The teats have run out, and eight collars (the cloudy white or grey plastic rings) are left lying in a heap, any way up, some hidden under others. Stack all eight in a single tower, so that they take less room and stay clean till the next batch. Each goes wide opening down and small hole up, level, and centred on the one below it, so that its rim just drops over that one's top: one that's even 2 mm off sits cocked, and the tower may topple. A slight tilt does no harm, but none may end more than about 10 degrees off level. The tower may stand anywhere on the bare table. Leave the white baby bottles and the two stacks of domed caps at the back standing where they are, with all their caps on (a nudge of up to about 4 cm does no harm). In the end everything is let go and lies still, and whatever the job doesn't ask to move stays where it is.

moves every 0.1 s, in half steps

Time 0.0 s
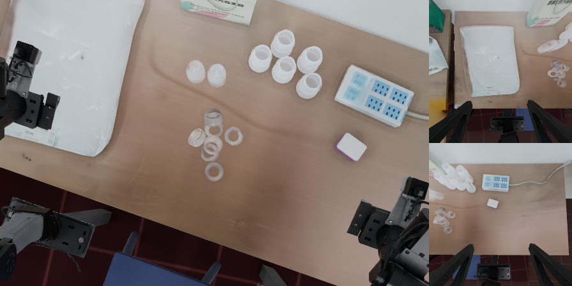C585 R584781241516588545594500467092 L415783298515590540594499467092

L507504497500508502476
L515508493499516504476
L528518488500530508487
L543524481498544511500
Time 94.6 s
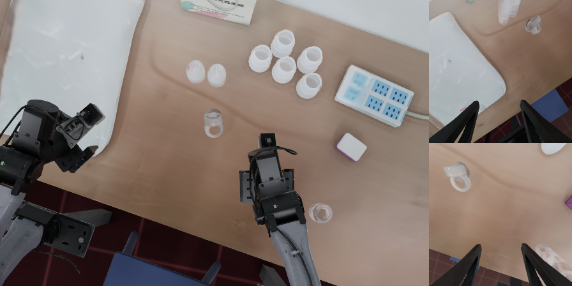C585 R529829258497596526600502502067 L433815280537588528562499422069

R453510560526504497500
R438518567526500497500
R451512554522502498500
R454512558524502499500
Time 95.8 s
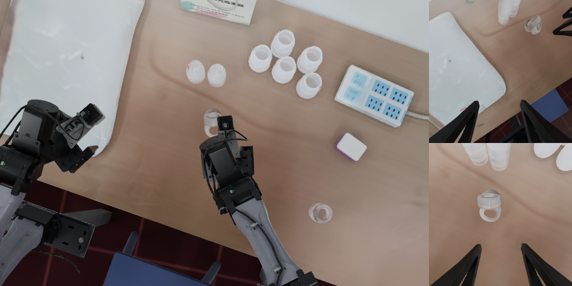C585 R509842274496590544600500508067 L433815280537588528562499422069

R476486543521504502500
R479484541520504500500
R479482539520502500500
R477484537518502500500
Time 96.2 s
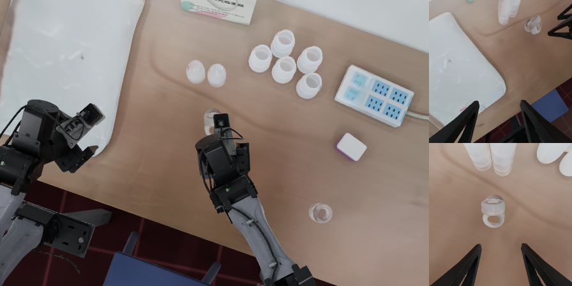C585 R507843276496588547600500509067 L433815280537588528562499422069

R477484537518502500500
R477484537518502500500
R479480537518502500500
R482476534518502500500
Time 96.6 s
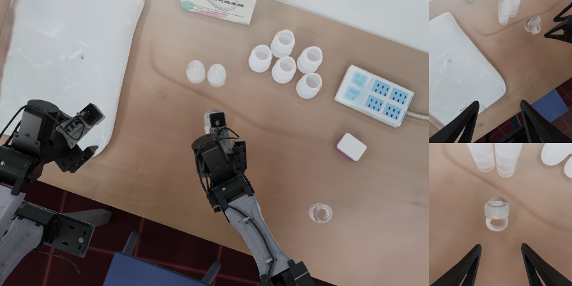C585 R505845278496587549600500510067 L433815280537588528562499422069

R486474531516502501500
R487474529515502501500
R489476527515502501500
R489476527515502501500
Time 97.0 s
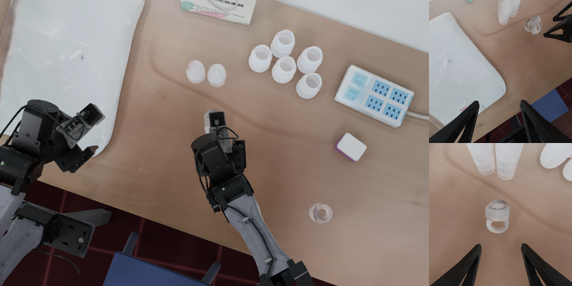C585 R505844279496586551600499509067 L433815280537588528562499422069

R488478525513502502500
R491482518508502500500
R494486513506502501500
R499494506
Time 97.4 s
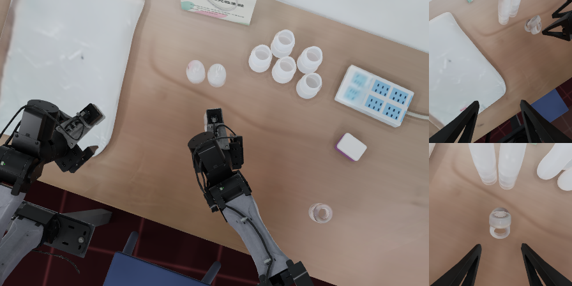C585 R503842282496584555600499509067 L433815280537588528562499422069

hold
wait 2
R499512506
R497522515
R494528522
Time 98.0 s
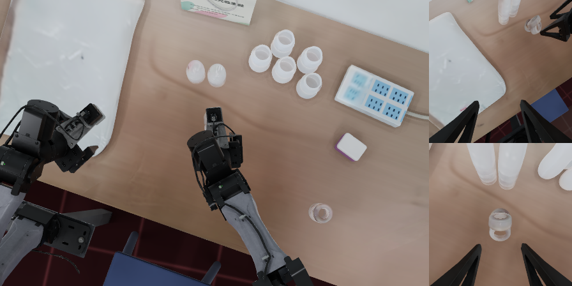C585 R503843282496584555600499508067 L433815280537588528562499422069

R495526525502502502500
R497518525
R500506520
R500504520
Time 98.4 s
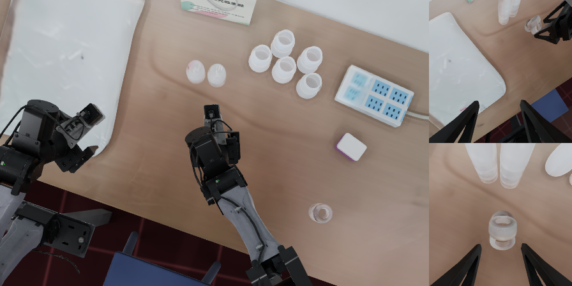C585 R502848285496584554600499508067 L433815280537588528562499422069

R500504518
R500508520
R503510516
R505510513
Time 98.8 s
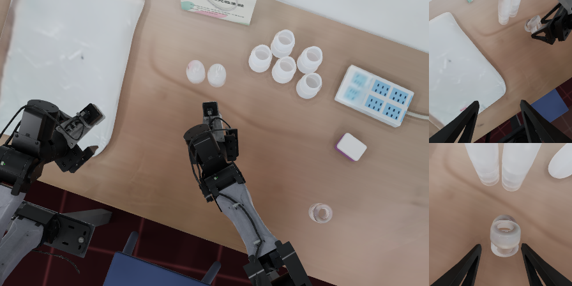C585 R501849287496583555600499508067 L433815280537588528562499422069

R505508513
R507504513
R506502511
R508498509
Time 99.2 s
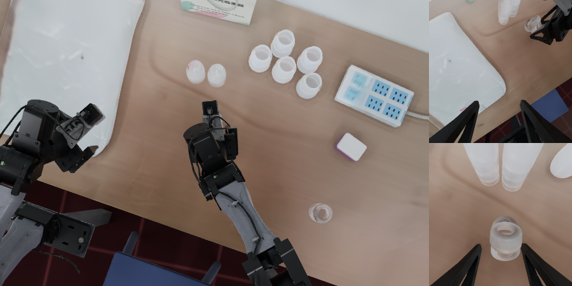C585 R501850287496583555600499508067 L433815280537588528562499422069

R507498507
R507498507
R507498507
R505500505
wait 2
